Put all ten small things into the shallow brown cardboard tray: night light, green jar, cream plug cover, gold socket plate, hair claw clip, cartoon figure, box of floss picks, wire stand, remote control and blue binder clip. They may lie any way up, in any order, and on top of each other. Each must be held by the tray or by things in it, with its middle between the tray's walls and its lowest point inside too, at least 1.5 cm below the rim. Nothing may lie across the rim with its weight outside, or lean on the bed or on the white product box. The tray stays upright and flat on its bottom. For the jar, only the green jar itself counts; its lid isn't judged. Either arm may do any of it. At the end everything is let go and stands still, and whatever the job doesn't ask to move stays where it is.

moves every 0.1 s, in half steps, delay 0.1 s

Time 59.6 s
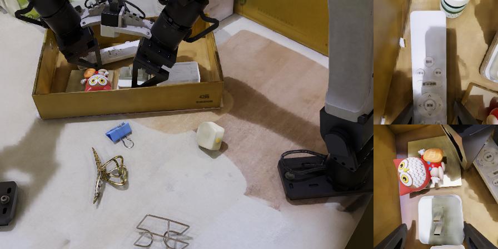C550 R472632394446583489511520598076 L450640412534593514536501407051

R535424486471550482500 L489454477488492507500
R539428484473552482500 L488428475483486509500
R545432481473552484500 L488402475485476511500
R549436481475552484500 L492384475489468509500
R553446479475552484500 L494384466493464510500
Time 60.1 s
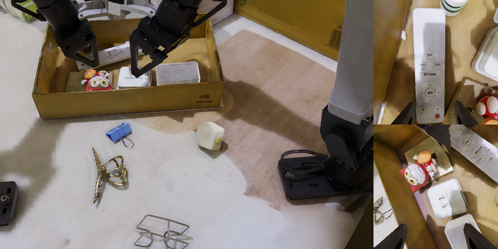C550 R477624392449586489537533587076 L449634410530595509543495410051

R559454480475554484500 L495392456493462510500
R566464476475554482500 L494410441493460510500
R572474471473554480500 L492422433493458510500
R574482467473556478500 L491440425495456508507
R574484465473556478500 L487458415493456510507
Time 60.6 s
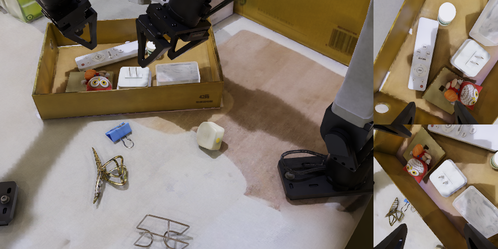C550 R485618387452587491564541565076 L451617402524596514563495423054

R573482463473558478500 L484478403489456511508
R571482462475558478500 L484486405489454511505
R569482458475558476500 L486486405491454511507
R567484456475558476500 L488486407493452512505
R565486452475558476500 L492484411495452512506
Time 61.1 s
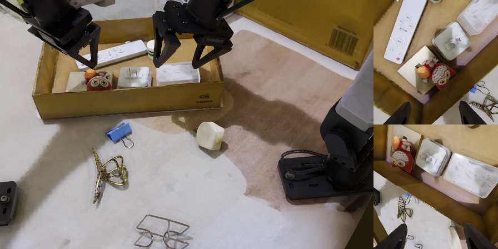C550 R493616382456590493582543538076 L451616386518598513578494438065

R563486448477556477500 L493486413495450512500
R560486444479556477500 L497488416495448512500
R558486444479558477500 L499488416497448512500
R556488443479558477500 L503488420497448510500
R556492445481560477500 L505488424499446510500
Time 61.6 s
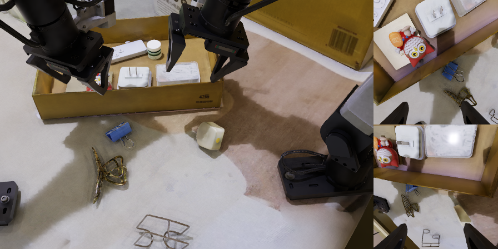C550 R500613372461592493592539501076 L457616366511599512591495459069

R551496447481560479500 L509490428499446510500
R549500449483562479500 L514490431501446510500
R543510455483562481500 L520496435501446508500
R539520460485564483500 L530502440504444506500
R536532470485562481500 L531512450504446504500
